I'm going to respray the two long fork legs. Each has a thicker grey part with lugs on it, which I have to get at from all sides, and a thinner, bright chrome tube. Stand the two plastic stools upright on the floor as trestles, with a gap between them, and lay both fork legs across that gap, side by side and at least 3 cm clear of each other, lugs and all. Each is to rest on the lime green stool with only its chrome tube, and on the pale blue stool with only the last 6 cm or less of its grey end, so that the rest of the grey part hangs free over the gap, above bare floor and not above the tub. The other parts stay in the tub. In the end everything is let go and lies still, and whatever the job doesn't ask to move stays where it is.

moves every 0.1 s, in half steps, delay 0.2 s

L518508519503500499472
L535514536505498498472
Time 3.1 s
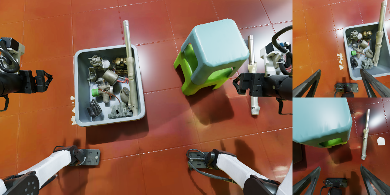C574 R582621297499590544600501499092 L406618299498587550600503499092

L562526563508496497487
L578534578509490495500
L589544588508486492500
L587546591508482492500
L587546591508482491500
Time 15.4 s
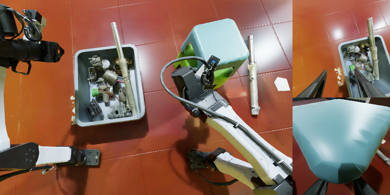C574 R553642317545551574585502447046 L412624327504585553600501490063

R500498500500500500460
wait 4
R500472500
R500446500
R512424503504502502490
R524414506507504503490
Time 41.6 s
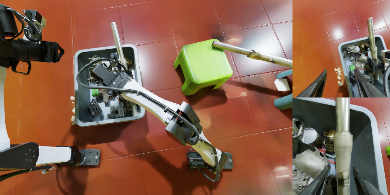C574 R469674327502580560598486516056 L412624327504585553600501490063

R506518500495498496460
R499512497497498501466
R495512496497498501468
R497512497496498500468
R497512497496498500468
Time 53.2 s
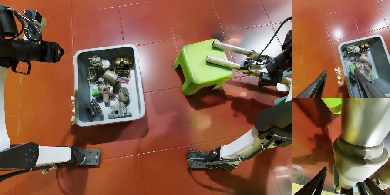C574 R623659317517599500530495595063 L412624327504585553600501490063

R484402502523502492500
R476388485531502487500
R470356474545500480500
R469360470546502478500
R472390469537502483500
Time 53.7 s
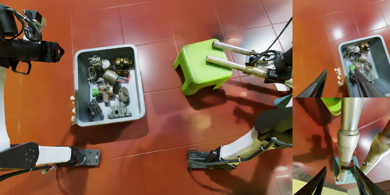C574 R621642315522597511529483594063 L412624327504585553600501490063

R482446481519502491500
R489484491508502497500
R493496497
R493490495
R495486496505504498500
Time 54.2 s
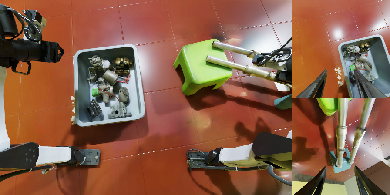C574 R618630312528593525526468591063 L412624327504585553600501490063

R495486496505504498500
R495486496505502498500
R497488497
R499492497
hold
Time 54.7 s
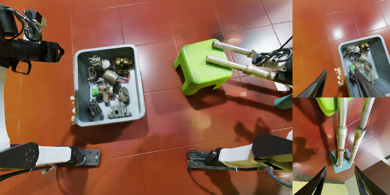C574 R617628312529592526527466590063 L412624327504585553600501490063

hold
hold
hold
hold
hold
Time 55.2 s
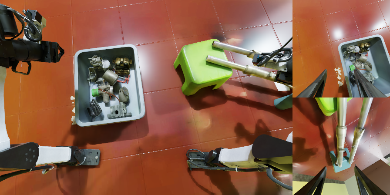C574 R617628311530592527527465590063 L412624327504585553600501490063

hold
hold
hold
hold
hold
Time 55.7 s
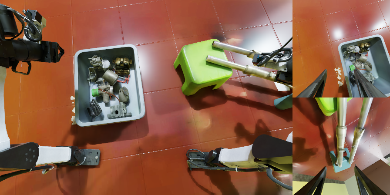C574 R617628311530592527527465590063 L412624327504585553600501490063

hold
hold
hold
hold
hold
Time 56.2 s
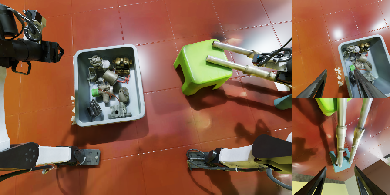C574 R617628311530592527527465590063 L412624327504585553600501490063

done
